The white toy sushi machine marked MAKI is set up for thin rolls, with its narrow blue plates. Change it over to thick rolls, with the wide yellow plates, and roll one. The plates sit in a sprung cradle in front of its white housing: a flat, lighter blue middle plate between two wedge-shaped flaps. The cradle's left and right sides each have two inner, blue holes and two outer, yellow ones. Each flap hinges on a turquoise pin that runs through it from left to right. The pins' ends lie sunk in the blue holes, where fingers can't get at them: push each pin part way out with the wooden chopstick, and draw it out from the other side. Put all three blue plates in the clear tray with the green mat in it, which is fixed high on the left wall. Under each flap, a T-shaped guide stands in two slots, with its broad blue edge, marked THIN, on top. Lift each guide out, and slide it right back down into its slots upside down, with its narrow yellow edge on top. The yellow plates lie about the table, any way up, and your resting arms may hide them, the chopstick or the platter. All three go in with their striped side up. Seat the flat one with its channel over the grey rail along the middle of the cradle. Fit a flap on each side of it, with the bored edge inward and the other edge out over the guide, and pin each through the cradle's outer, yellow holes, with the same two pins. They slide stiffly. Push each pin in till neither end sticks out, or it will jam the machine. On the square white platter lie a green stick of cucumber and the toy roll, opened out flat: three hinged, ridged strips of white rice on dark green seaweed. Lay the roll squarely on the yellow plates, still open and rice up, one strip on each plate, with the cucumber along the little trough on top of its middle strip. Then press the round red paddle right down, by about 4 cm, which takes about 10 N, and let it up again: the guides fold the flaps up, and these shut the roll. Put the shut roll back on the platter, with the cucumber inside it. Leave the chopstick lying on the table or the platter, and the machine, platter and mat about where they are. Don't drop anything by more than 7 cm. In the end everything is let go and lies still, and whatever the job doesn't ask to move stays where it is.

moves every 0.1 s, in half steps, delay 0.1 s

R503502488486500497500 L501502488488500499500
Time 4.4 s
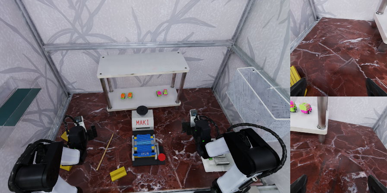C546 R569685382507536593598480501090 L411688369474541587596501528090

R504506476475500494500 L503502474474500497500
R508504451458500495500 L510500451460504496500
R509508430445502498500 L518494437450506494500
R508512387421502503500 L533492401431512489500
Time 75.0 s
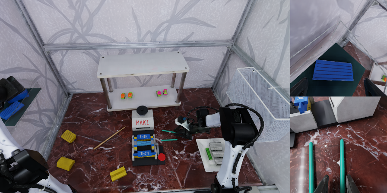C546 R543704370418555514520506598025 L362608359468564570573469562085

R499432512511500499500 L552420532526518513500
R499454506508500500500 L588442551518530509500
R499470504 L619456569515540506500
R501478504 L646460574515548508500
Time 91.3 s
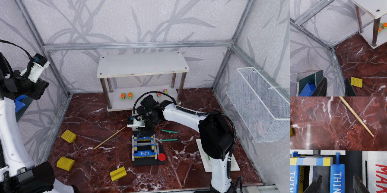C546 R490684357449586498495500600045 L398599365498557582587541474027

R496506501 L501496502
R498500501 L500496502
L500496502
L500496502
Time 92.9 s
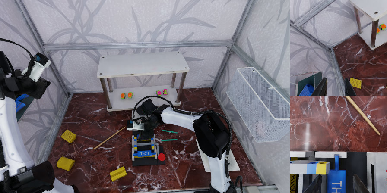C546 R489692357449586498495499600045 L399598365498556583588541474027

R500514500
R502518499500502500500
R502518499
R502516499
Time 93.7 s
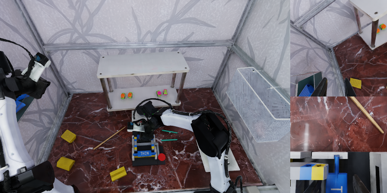C546 R489695357449586499495499600045 L399598365498556583588541474027

R502504499
R502504499
hold
R500500500500500500474
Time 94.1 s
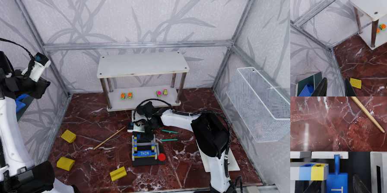C546 R489696357449586499496499600045 L399598365498556583588541474027

R500500500500500500474
R500500500500500500486
R500500500500498498491
R500500500500498498491
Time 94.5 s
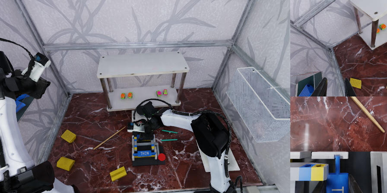C546 R489696357449586499496499600030 L399598365498556583588541474027

R500500500500498498491
hold
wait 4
R505480495499500498490
R511460488495500495490
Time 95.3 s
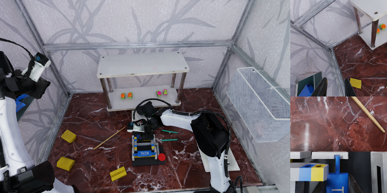C546 R489695356450586498496499600030 L399598365498556583588541474027

R508434492
R508416492496500499490
R505416495500500502490
R500418498504500507490
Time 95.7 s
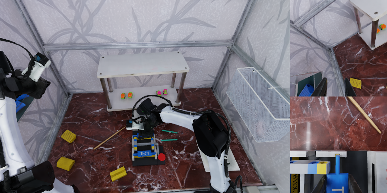C546 R489690357452588497496501600030 L399598365498556583588541474027

R502432499504500507490
R500442500506500508490
R500450500506500510490
R498454501506500510490
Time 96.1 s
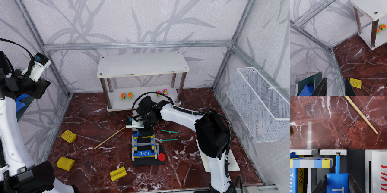C546 R490686356453588496496502600030 L399598365498556583588541474027

R497454503506500510490
R497454503506500510490
R495458503506500510490
R495468503504500507490
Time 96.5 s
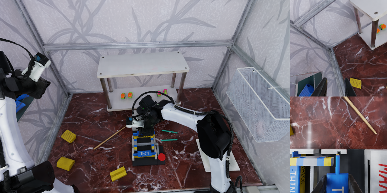C546 R490685356453588497495501600030 L399598365498556583588541474027

R495486503
hold
R498506500
R500506498
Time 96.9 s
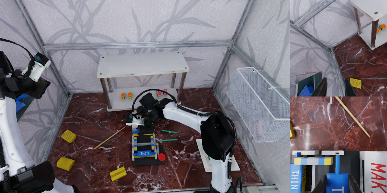C546 R489680357450587499495498600030 L399598365498556583588541474027

R500506498
R500506500
R500508498
R500506500
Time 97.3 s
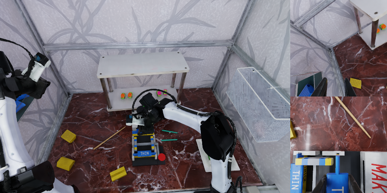C546 R489680356449586499495499600030 L399598365498556583588541474027

R500506500
R500506500
R500506500
R500506500
R500506500
R500506500
R500506500
R500506500
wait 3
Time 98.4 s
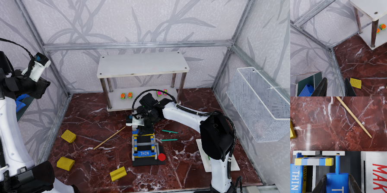C546 R489680356450586498495499600030 L399598365498556583588541474027

hold
R498478510492518506490 L519516497490496481500
R494454517485536511490 L539532491483492463500
R483422533480556522490 L572548492472490441500
R477394544478566531490 L595560491463488425500
R473392557474576545490 L615566492458490413504
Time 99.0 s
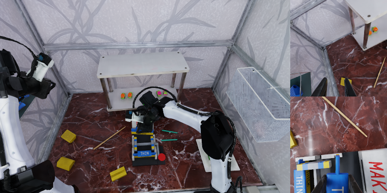C546 R488677359447585500511506599030 L405602365506562579593526473027

R469388566476580556490 L624568492456490406500
R471398567474580562490 L628568491454490404505
R474416562471576565490 L630570494453492401500
R480428555464572567490 L629562496455492402500
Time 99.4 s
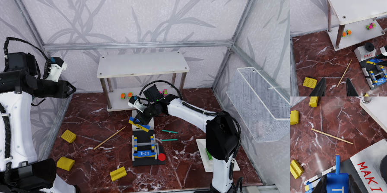C546 R485668367435575511541522588030 L421609366527568568596487474031

R483428551462568569490 L628544499461492403500
R490416549461562573490 L629526504468492405500
R495404544464560577490 L629516506470492406500
R501394537463554581490 L626512507473494404506
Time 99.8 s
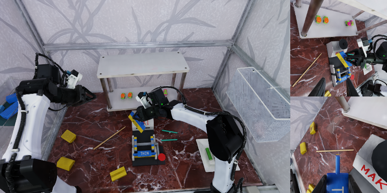C546 R485668374423561522561556556030 L443624366558563551577437490032

R507390531462550583490 L624508509473496404506
R511384523460542585490 L618506505472496408505
R518382517459538587490 L615500502475498411500
R525380506459532587490 L598500494478500422500
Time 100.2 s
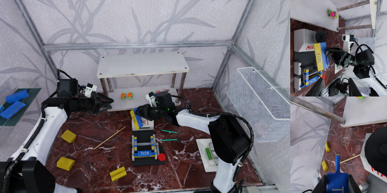C546 R487664377415543530549585520029 L462634366579543543543410509038

R532380498459526587490 L586500487482502432500
R535384490463520579490 L569500489488502450500
R537388485469516575490 L560504491490504465500
R534398480477510564490 L549500496495504478500
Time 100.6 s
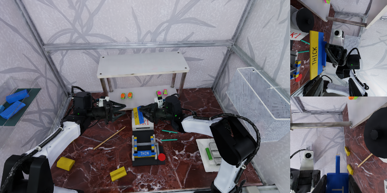C546 R491660377410526535524597490029 L475642365588526540518404524039

R533406477484508556490 L538512504496502491500
R528420480494504542490 L520518503495500497500
R525430484500504531490 L508518502
R517434490509504523490 L500512502
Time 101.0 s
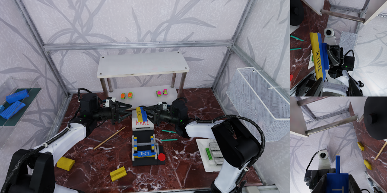C546 R496656374408512536500595469029 L482641365591520536511404525039

R512438493514504518490 L498512501
R510442494517504515490 L498512500
R510446494518504511490 L498512500
R510448494518504511490 L498514500
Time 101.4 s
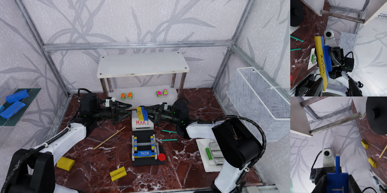C546 R496654373407509536496594466029 L482641365591519537511404525039

R509450496518504509490 L499512498
R509454498516504508490 L498508500
R506466501513504507490
R505486503507504504490
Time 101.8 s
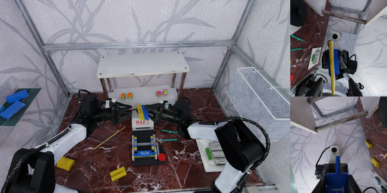C546 R497649372407503536493596472029 L482643365591520537510404526039

R503500503
R501504504
R501504504
R500504502
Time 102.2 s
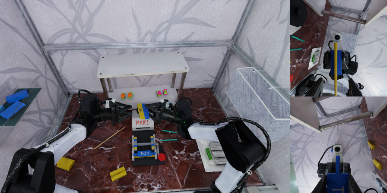C546 R497647372407501538491596475029 L482643365591520537510404526039

R500504502
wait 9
L506500500
L512502501501498502500
L518502502
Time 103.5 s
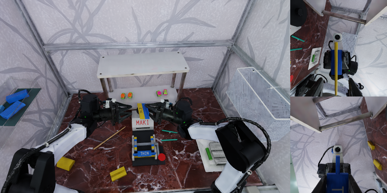C546 R498647372408501538491596475029 L482643365591520537510404526039

L522502503501496504500
L525502506
L528502513501496502500
L529500516
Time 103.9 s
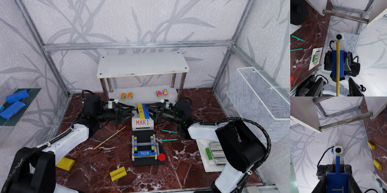C546 R498647372408501538491596475029 L485644364590521537512404526039

L528494520
L524482519506496500500
L518474519509496498500
L518468519511496497500
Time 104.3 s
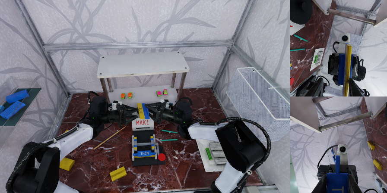C546 R498647373408501538491596475029 L490649365590525537514406530039

L520468519511498497500
L524470519509500496500
R497500497 L525470517509500496500
R493498494 L522468512509502496500
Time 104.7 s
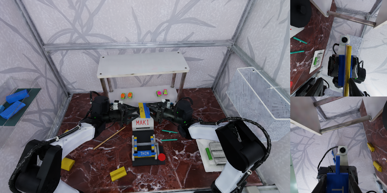C546 R499648374408502540491596474029 L491649367589525538514405530039

R492496492 L519466507509502496500
R490496489 L517466504509502496500
R490496489500494500490 L517464504509502496500
R490496489502494500490 L517466504509502496500
R492496490502494500490 L517466504509504496500
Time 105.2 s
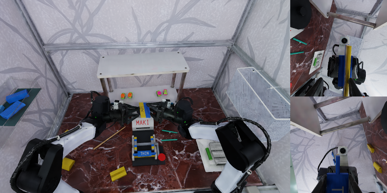C546 R499648375409502541490596474029 L491650368589525539513406530039

R490496489500494500490 L518466502509504496500
R490496489500494500490 L518466502509504496500
R491496487500492500490 L502464492509504496500
R491496487500492500490 L489462487509506496500
R491496487500492500490 L484462482507506496500
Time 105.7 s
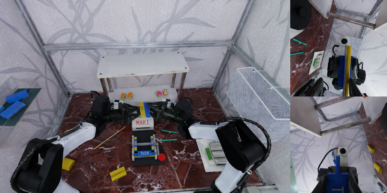C546 R499648375409502542490596474029 L491649368589525539513406530039

R491498487500494500490 L476460480509506496500
L474462479509504498500
R513496516502506500490 L470472482506502500500
R516496518502510500490 L473484483
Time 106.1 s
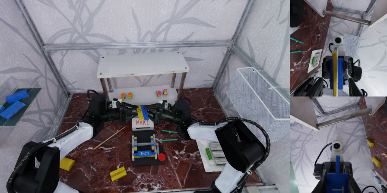C546 R496648371406502535492596473029 L489645367590522539512404527039

R513498516502508500490 L487494486
R511498513502508500490 L499498489
R508498510 L506500491
R504498507 L504502493
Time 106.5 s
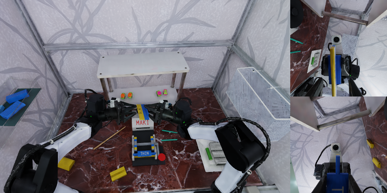C546 R497648372407502536492596473029 L488644367590521539511404526039

R503498505 L503500495
hold
hold
hold
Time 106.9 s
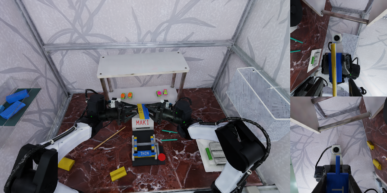C546 R497648373408502538491596474029 L489644366590521538512404526039

hold
hold
hold
hold
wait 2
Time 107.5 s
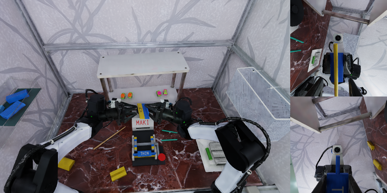C546 R497648373408502538491596474029 L489644366590522538512404526039

L498496500
L498496500
L498496500
L498496500
L498496500
L498496500
L500496500
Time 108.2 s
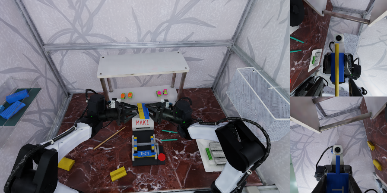C546 R497648373408501538491596475029 L488645366590522538512404526039

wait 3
L501496502500502498500
L505492505499504496500
L512492509
L520494509
L524496512
L527500515
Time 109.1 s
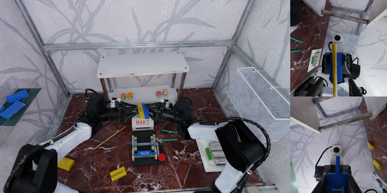C546 R497648373408501538491596475029 L489644366590521538512404526039

L525502517
L522500518
L522500520
L522498520
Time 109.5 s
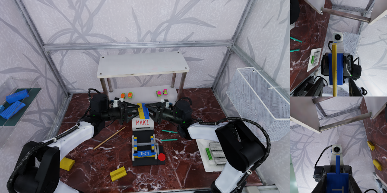C546 R497648373408501538491596475029 L492644366591522536512404526039

L518500517
L513498516
L509498515
L507498514
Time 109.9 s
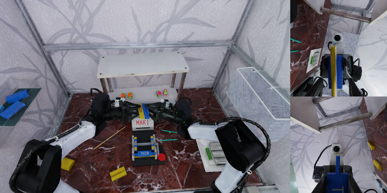C546 R497648373408501538491596475029 L493644367591521537512404526039

L509498513
L509498513
L508500510
L505498505
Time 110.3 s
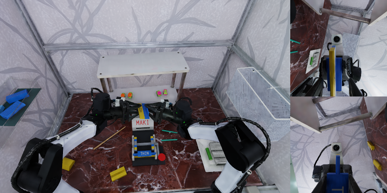C546 R497648373408501538491596475029 L494644368591521537512404526039

hold
hold
hold
hold
